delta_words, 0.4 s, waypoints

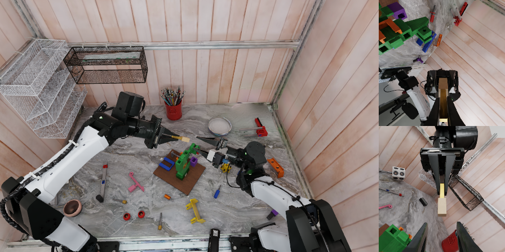R 28 584 396, -94 -13 32, 31 -69 66, 36. L -54 559 410, 85 51 12, 31 -69 65, 8. Camera 858, 0 77 63, 100 1 0

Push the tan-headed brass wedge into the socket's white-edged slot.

R left 17 up 5 away 12 cw 2 tipright 1 open 1 L down 4 away 2 tipaway 0 close 8
